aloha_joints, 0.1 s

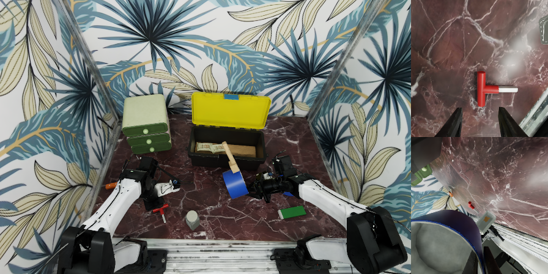R joints 16 76 38 -24 -52 69, 224 -103 123, 5 83 -55, -62 -41 -67, 5. L joints -9 71 45 -57 7 56, 203 251 83, 7 -14 -99, -92 -40 0, 41. Camera -102 68 904, 61 -2 -79, -1 -100 1
[-0.156, 1.246, 0.788, -0.998, 0.114, 0.982, 0.46, 0.285, 1.324, 0.666, -0.422, -0.900, 1.212, 0.06]

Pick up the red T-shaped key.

[-0.159, 1.253, 0.769, -0.971, 0.121, 0.985, 0.45, 0.285, 1.324, 0.666, -0.422, -0.902, 1.212, 0.00]
